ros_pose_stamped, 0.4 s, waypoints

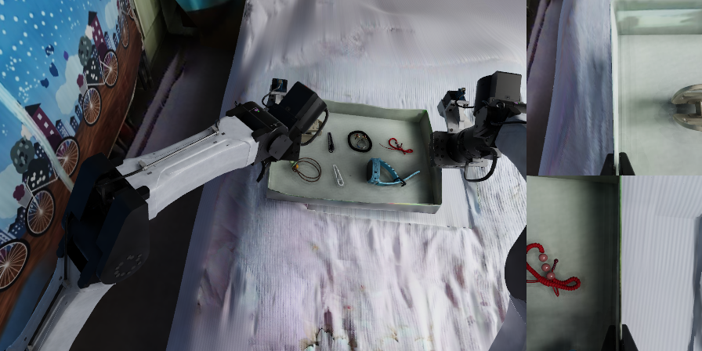R 505 -351 64, 39 10 -91, 10 -99 -7, 5. L 501 -5 81, 63 8 -77, 3 -100 -8, 6. Camera 18 -39 698, 54 6 -84, 11 -99 0
right_pose: {position: {x: 0.5050, y: -0.3506, z: 0.0636}, orientation: {x: -0.977, y: -0.042, z: -0.202, w: 0.042}}
right_gripper: {position: 0.0051}
left_pose: {position: {x: 0.5008, y: -0.0050, z: 0.0810}, orientation: {x: -0.941, y: 0.001, z: -0.337, w: 0.042}}
left_gripper: {position: 0.0057}

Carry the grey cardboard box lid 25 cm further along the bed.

right_pose: {position: {x: 0.5002, y: -0.3496, z: 0.0382}, orientation: {x: -0.980, y: -0.045, z: -0.189, w: 0.046}}
right_gripper: {position: 0.0013}
left_pose: {position: {x: 0.4990, y: -0.0055, z: 0.0621}, orientation: {x: -0.942, y: 0.001, z: -0.334, w: 0.041}}
left_gripper: {position: 0.0010}
